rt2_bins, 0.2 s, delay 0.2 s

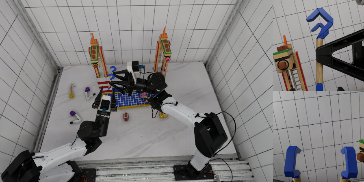R 329 81 388, 12 96 25, 99 -10 -13, 53. L 297 107 350, 91 -18 37, -10 -97 -24, 43. Camera -99 -2 933, 55 -2 -83, -4 -100 0

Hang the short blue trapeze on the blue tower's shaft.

0 128 128 128 128 128 128 222 130 127 129 128 128 128 139
